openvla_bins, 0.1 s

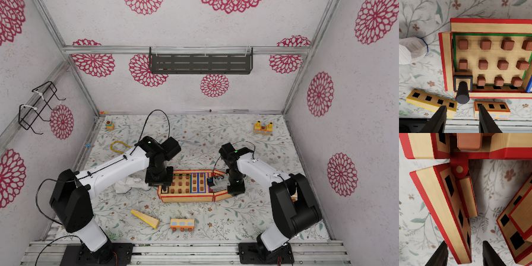R 147 244 870, 3 66 75, -2 -75 66, 42. L -150 210 825, 1 63 78, 100 -2 0, 39. Camera 890, -1 -63 -77

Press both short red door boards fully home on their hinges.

128 128 128 128 128 128 118 128 128 128 128 128 128 108
